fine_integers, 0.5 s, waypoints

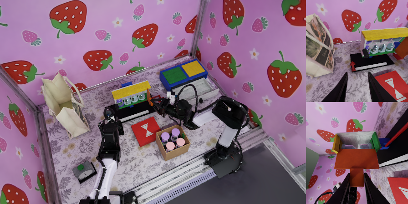R 369 -63 179, 81 59 -2, -5 3 -100, 29. L 348 175 202, 90 -22 -37, -24 -97 0, 45. Camera -185 196 1096, 50 -24 -83, -43 -90 -1
36876,-6344,17879,-14386,7830,-6913,2939,34826,17501,20166,24741,-3038,16849,4507

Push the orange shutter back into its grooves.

36887,-6339,17884,-14391,7827,-6919,1846,39303,12895,19354,25112,-665,17931,4593
